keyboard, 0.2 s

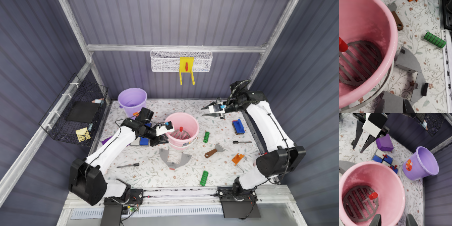R 178 527 453, -89 44 9, -20 -57 80, 27. L -13 665 371, 71 70 6, 15 -7 -99, 20. Camera 878, 1 76 64, 100 -1 0

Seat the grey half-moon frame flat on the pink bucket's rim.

R> x1 L> a9 f21 s15 e4 l3 x1
